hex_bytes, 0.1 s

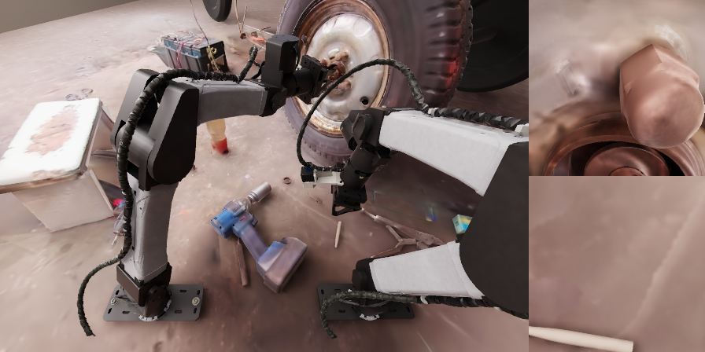R 192 448 316, -13 99 2, 19 1 98, 67. L 178 239 578, 82 7 56, 11 -99 -4, 28. Camera 551, 1 75 67, 100 -2 0

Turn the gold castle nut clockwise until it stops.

80080080080080080044A800800800809815A0EFFF
